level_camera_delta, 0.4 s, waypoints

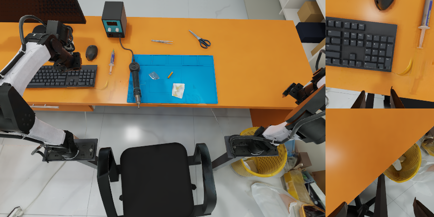R 596 760 384, 15 97 17, 71 2 -71, 81. L -375 688 509, -4 94 33, 99 0 14, 29. Camera 841, 1 91 42, 100 -1 0

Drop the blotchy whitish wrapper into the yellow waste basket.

R339506562496479500501 L500500500500500500501
